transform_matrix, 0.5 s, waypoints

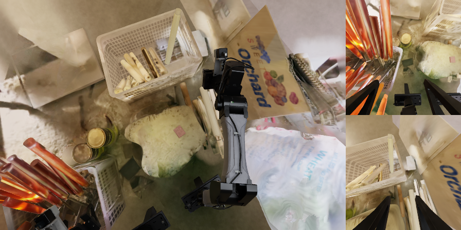R 458 -448 399, 65 -23 -73, -44 -89 -11, 52. L 271 201 517, 46 -1 -89, -1 -100 1, 92. Camera 345 -199 1118, 6 -4 -100, -53 -85 0
right matrix: 0.624 -0.437 0.648 0.458 -0.389 -0.892 -0.228 -0.448 0.678 -0.110 -0.727 0.399; gripper: 0.052
left matrix: 0.887 -0.010 0.462 0.271 -0.005 -1.000 -0.012 0.201 0.462 0.009 -0.887 0.517; gripper: 0.092

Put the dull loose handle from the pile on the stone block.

right matrix: 0.887 -0.360 0.291 0.307 -0.342 -0.933 -0.111 -0.437 0.311 -0.002 -0.950 0.287; gripper: 0.054
left matrix: 0.887 -0.010 0.462 0.271 -0.005 -1.000 -0.013 0.201 0.462 0.009 -0.887 0.517
